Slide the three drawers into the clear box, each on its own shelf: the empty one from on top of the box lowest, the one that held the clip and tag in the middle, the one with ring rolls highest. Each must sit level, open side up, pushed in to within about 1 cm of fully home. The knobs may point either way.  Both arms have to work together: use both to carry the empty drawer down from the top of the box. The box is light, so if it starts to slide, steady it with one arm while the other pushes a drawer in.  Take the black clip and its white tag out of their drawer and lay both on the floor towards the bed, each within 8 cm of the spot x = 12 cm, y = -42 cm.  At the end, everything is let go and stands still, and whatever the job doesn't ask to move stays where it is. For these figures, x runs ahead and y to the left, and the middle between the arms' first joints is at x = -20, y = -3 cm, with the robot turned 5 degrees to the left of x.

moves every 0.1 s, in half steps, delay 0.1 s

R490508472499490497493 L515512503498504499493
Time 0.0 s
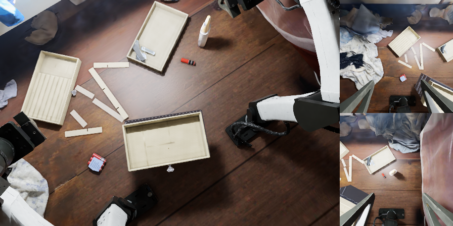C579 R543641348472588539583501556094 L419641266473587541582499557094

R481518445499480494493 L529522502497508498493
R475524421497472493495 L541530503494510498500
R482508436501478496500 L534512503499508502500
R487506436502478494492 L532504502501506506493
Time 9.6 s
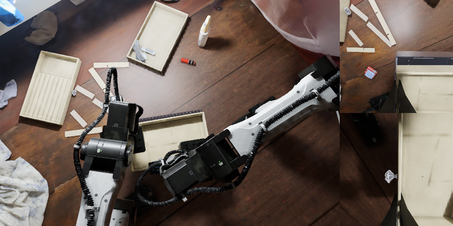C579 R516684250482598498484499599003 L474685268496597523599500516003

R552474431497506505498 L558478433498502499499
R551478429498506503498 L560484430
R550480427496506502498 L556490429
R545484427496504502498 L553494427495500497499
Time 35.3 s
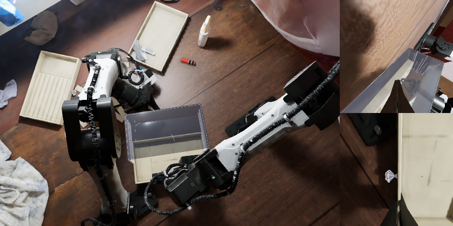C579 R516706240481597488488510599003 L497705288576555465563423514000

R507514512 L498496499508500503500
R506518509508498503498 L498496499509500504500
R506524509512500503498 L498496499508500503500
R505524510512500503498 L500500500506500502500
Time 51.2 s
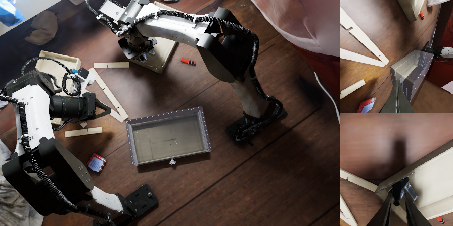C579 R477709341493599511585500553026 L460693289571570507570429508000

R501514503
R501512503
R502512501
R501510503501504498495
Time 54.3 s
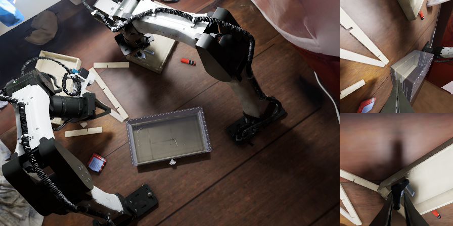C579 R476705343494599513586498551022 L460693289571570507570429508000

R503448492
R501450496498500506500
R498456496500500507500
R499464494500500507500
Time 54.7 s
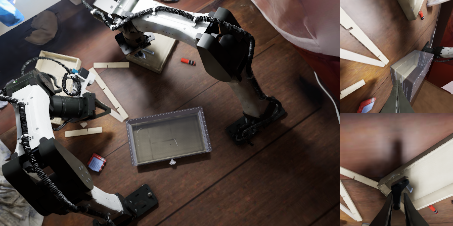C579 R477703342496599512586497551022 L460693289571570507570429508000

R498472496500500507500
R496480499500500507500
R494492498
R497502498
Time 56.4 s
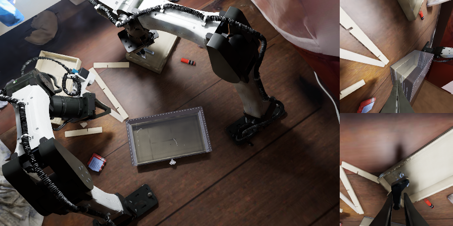C579 R481697343493599512587500550022 L460693289571570507570429508000

R563462568521500511500
R561470564521498509500
R562478567518498505500
R562484569515500503500
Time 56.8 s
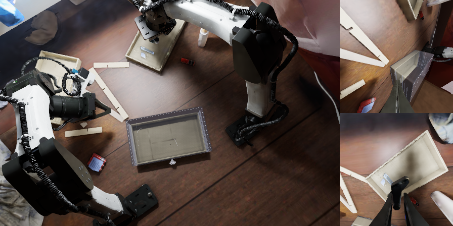C579 R492692351488597519588502547022 L460693289571570507570429508000

R563490568514500500500
R567492565512502500500
R567492563510500499500
R564492563510500499500
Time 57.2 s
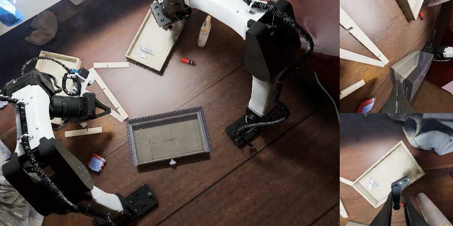C579 R503690361488596523590501543022 L460693289571570507570429508000

R565492562509500501500
R565496557508500503500
R565496554508500503500
R566498548506498502500
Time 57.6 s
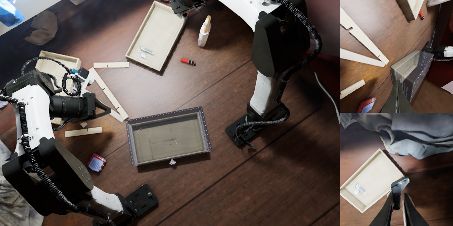C579 R515689371489596527592500539022 L460693289571570507570429508000

R568500542506496499500
R567504537504494498500
R571508530502494497500
R575512525502492497500
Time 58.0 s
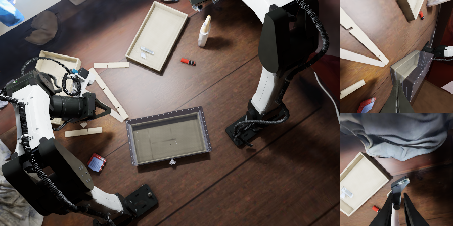C579 R527689378491596527593498536022 L460693289571570507570429508000

R577514521501492496500
R577518510501490496500
R576522504501490496500
R560522496501490496500
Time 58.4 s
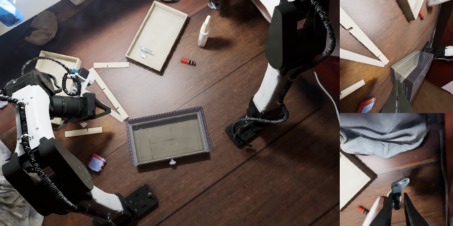C579 R541692380494596526593496536022 L460693289571570507570429508000

R550526482499490497500
R542532468498488496500
R530528469498488499500
R528530468498490499500
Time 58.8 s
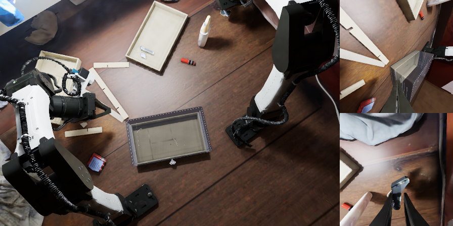C579 R550697375496598522592495538022 L460693289571570507570429508000

R524528470500490500500
R523530465500492500500
R518522476500492500500
R508522491502494501500
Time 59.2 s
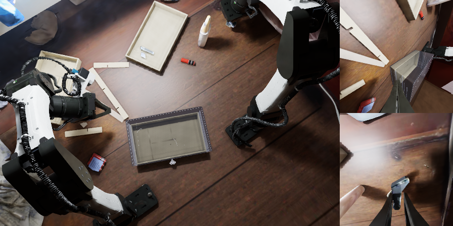C579 R555702369497598519591495541022 L460693289571570507570429508000

R501526503504494501500
R498524503
R499526502
R499524504
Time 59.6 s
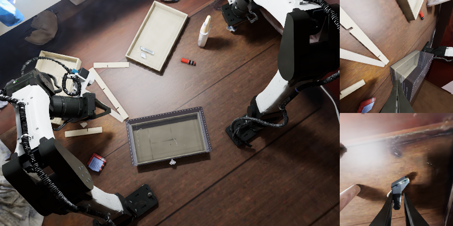C579 R556705368497598519591495542022 L460693289571570507570429508000

R501526503
R500528500
R500530500
R500532500
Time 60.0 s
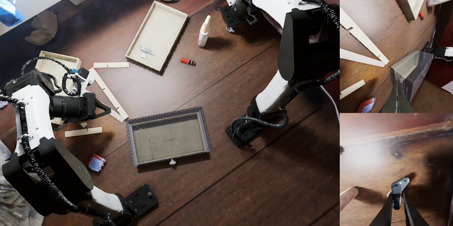C579 R556707368497598521591494542022 L460693289571570507570429508000

R500528500
R500524500
R501522498497498501521
R501522498496498499521
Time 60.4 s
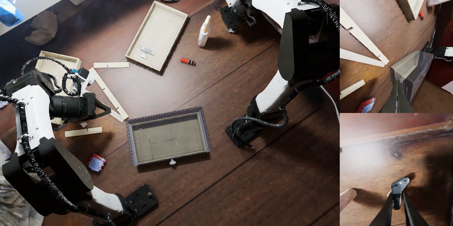C579 R556707368496597522591494542022 L460693289571570507570429508000

R501522496496498499513
R501522496
R502522494
R501518496
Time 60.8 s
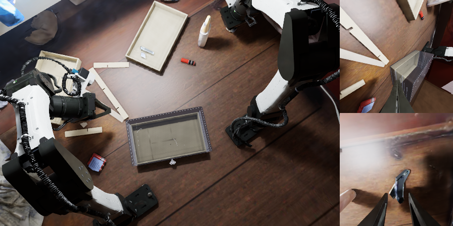C579 R556708368496597522591494542041 L460693289571570507570429508000

R501512498
R500504500
hold
hold
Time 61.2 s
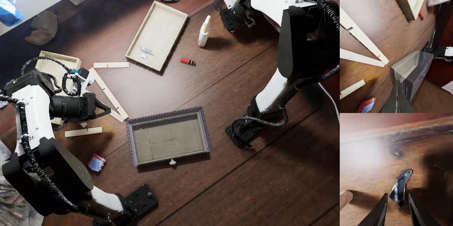C579 R556710368496598520590495543041 L460693289571570507570429508000

hold
R500472500
R500444500
R493422514502500501500
R483400530505500503500
R469406544511500505500
R458422549510500507500
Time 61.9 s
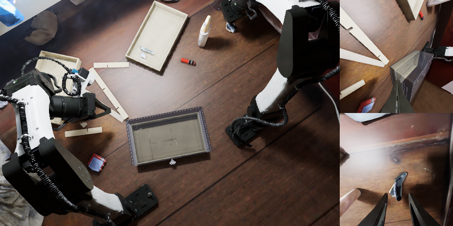C579 R555702372495597523590494543041 L460693289571570507570429508000

R453444546507500504500
R433460533503496507500
R420468520500492507500
R425470508500492507500
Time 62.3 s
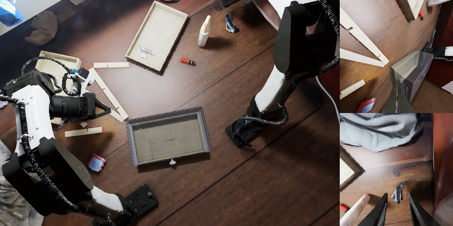C579 R548694381492595529589494545041 L460693289571570507570429508000

R420470498500490507500
R417472489500490507500
R410476484499488509500
R407478475499486509500
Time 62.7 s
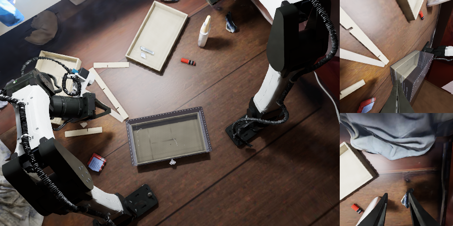C579 R535691381487595529586496552041 L460693289571570507570429508000

R409480471501484510500
R414482468502484508500
R415482461503482509495
R416484457505480510495
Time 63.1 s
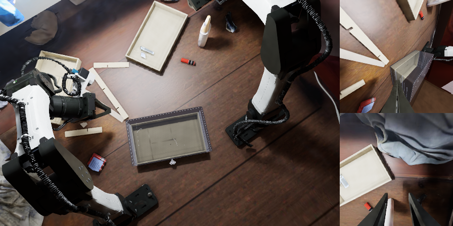C579 R522691376481595526579499561041 L460693289571570507570429508000

R417486455508480510495
R421486449510478511493
R421482446511478512495
R422474447512478515500
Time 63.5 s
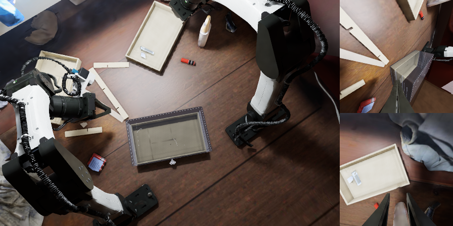C579 R510694368477595523571500571032 L460693289571570507570429508000

R422468447515476517495
R422468447517474518495
R432470451515478517500
R438476452514478519500
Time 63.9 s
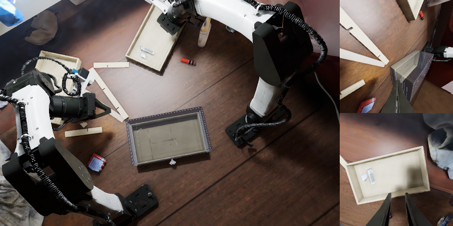C579 R500696358471594521560501580027 L460693289571570507570429508000

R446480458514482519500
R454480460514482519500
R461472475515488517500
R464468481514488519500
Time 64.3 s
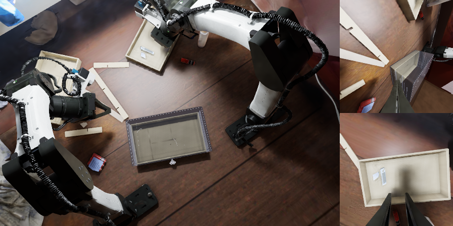C579 R495700350467592519553502585027 L460693289571570507570429508000

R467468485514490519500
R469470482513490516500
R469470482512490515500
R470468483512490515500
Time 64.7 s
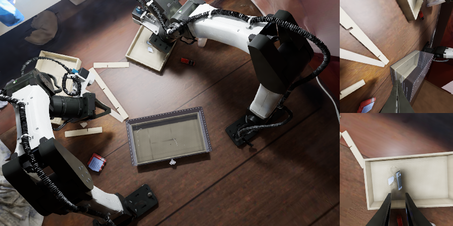C579 R492702347463591519549502587027 L460693289571570507570429508000

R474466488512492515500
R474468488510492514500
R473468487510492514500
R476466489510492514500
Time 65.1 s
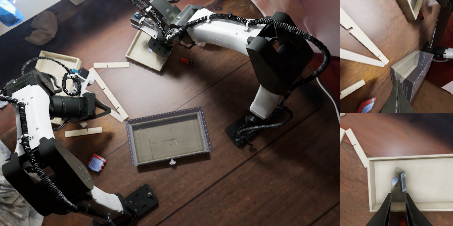C579 R491703345462590519546501589027 L460693289571570507570429508000

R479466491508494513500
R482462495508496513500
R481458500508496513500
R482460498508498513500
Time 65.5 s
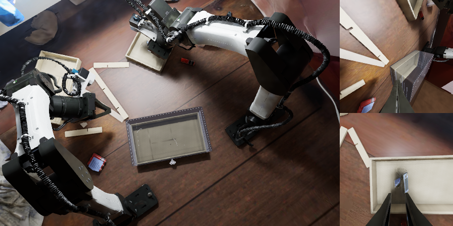C579 R490704344461590518545501589027 L460693289571570507570429508000

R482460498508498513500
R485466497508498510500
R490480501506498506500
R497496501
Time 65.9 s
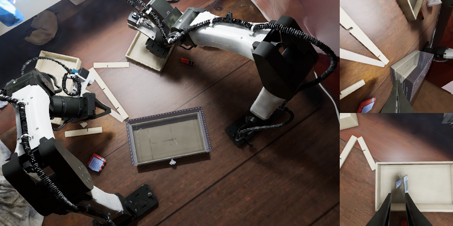C579 R488700344456588521544500590027 L460693289571570507570429508000

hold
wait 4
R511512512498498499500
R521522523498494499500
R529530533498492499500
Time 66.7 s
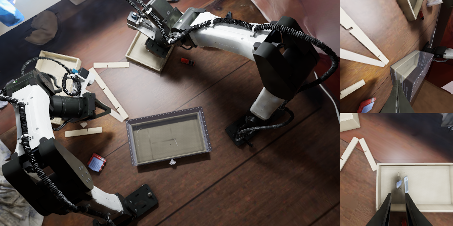C579 R488699344455587521543500590027 L460693289571570507570429508000

R534536539498490499500
R523532527498490499500
R510544511497492498500
R500552500495494497500
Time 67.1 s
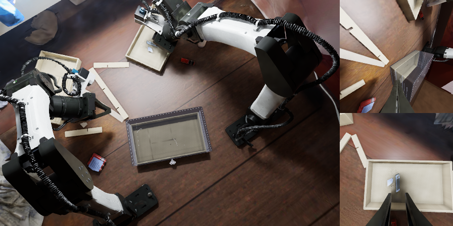C579 R493700349454586521541499591027 L460693289571570507570429508000

R501552498495496497500
R500548500495498497500
R499542502
R499540502
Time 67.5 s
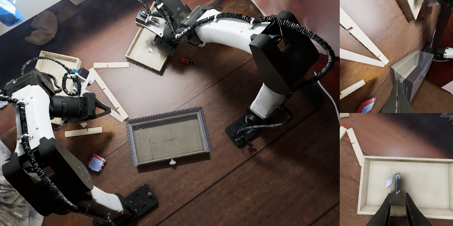C579 R493705349453586520539499592027 L460693289571570507570429508000

R502544501
R503540499495498497500
R502540501495498497500
R502540501495500497500
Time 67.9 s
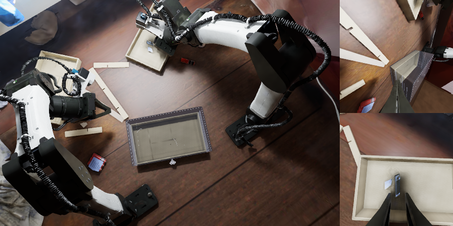C579 R493707349453586521539499592027 L460693289571570507570429508000

R503538499495500497500
R504534498493500496500
R504528498493500496500
R503526499495500497500
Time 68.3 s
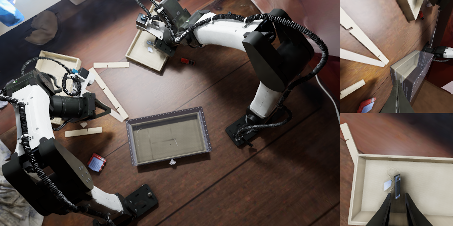C579 R492709349453586521539499592027 L460693289571570507570429508000

R503526499495500497500
R503526499495500497495
R504522498493500496495
R504512498497500498492
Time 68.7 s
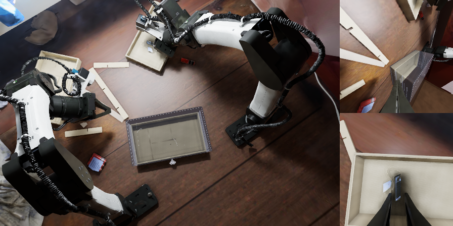C579 R492711349454586519538500592024 L460693289571570507570429508000

R503504499498500499492
R500500500500500500492
R500500500500500500493
R500500500500500500494
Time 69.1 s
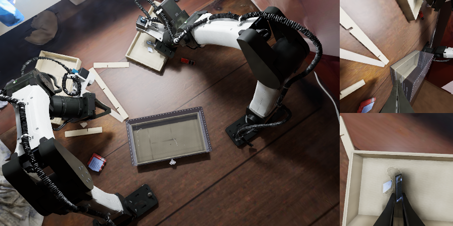C579 R492712349454587518538501592013 L460693289571570507570429508000

R500500500500500500495
R502500501501500498495
R504502498499500497495
R507504497498500496495
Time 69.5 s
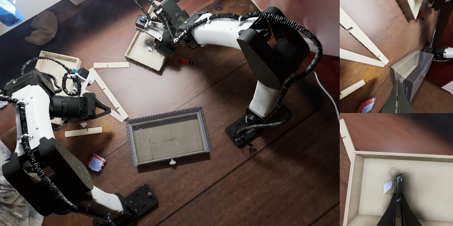C579 R492712349453586519538501593008 L460693289571570507570429508000

R507504497498502496495
R507504497498502496495
R508506495498502496495
R509506497497502493500
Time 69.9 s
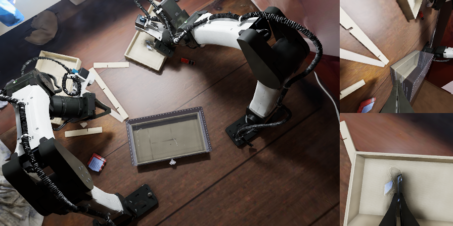C579 R491711349452586519538500593005 L460693289571570507570429508000

R509506497497502493500
R510506495497502493506
R512508496497502493500
R511506498497502493500
R511508498497502493500
R509506497497502493500
R508506498
R508504498
R507506497
R507506497
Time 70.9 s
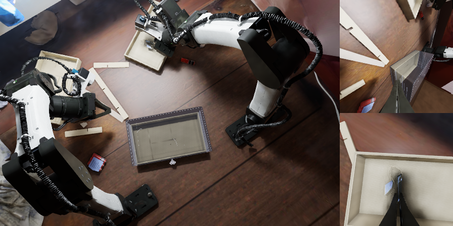C579 R491711349452586519538501593005 L460693289571570507570429508000

R507506497
R506506499
R506506499
R506506499
R504506498
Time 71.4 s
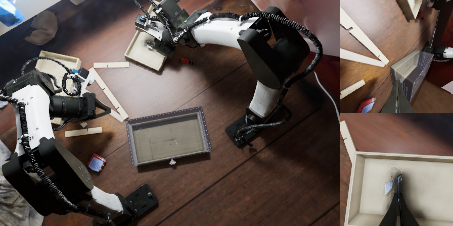C579 R491711349453586519538501593005 L460693289571570507570429508000

R504506498
R504506498
R506504499
R506504499
R506480499
R504454498
R501430498
R497408501
R488410507507498512500
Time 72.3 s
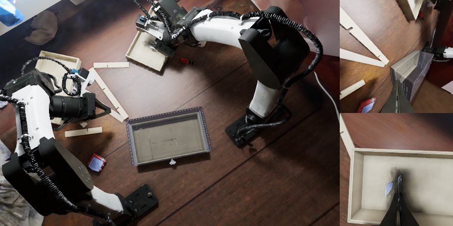C579 R495711348460590515539502592004 L460693289571570507570429508000

R477414514511498519500
R466422519515498524500
R460426524517498525500
R458424528519498526500
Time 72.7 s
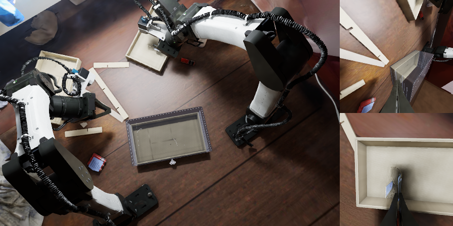C579 R498709345465593511539504592004 L460693289571570507570429508000

R457424529520498528500
R458430528519498526500
R465446525515498521500
R472470517509498515500
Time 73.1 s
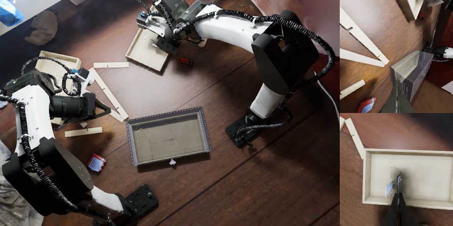C579 R495702347460590516539501592003 L460693289571570507570429508000

R482490510503498509500
R489498502501498506500
R493500500
R495502497
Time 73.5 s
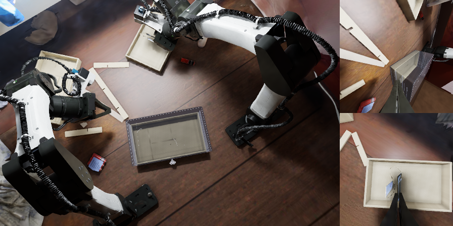C579 R493700349455587519539500592003 L460693289571570507570429508000

R498504496
R501506496
R502506497
R504506498
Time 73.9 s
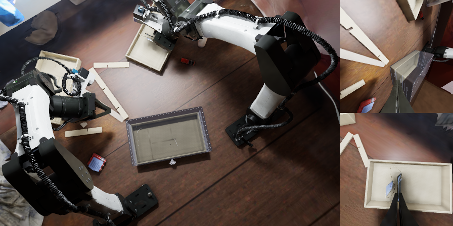C579 R492699349454587519538500592003 L460693289571570507570429508000

R504506498
R504506498
R504506498
R504506498
R519488522496516495500
R534470546494530491500
R549458563493542488500
R562458574493548486500
R563482553490542482500
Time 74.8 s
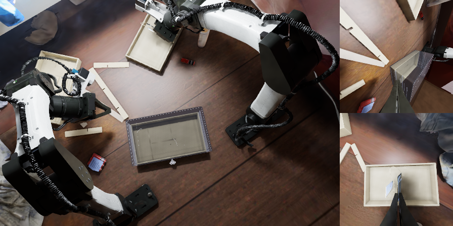C579 R494693356455586523548502588003 L460693289571570507570429508000

R573500545487540480500
R579512547485538479500
R585514553485540479500
R590512556485540479500
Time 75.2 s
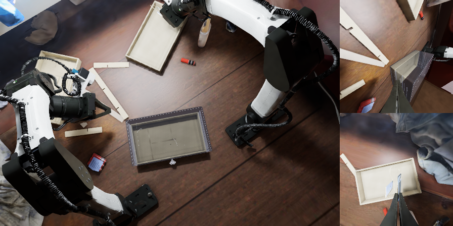C579 R501688364461588528562503579003 L460693289571570507570429508000

R592510553486538481500
R593512551486538481500
R598516545486536481500
R600520537487534480500
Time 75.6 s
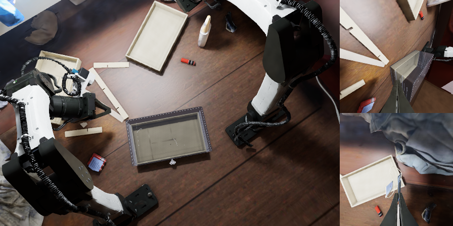C579 R514686375470590531577503564003 L460693289571570507570429508000

R600522530487532480500
R603524525489528481500
R605524518490526482500
R607526515491524480500
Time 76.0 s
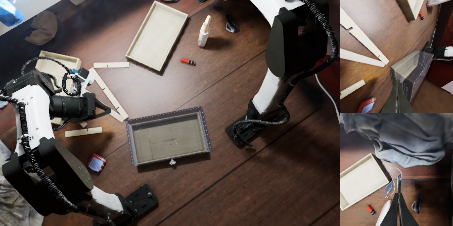C579 R527687381478592533585502552003 L460693289571570507570429508000

R582526503490516482500
R582530484492514483500
R587534466492512483500
R591532459494510484500
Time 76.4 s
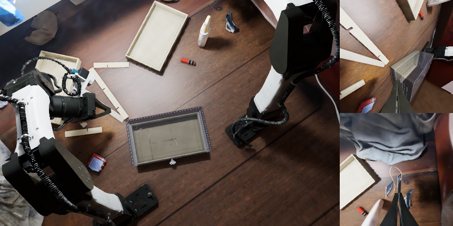C579 R538687384483592534590501543003 L460693289571570507570429508000

R586510453505508489500
R574496448514504493500
R566498436516502494500
R546498459513500494500
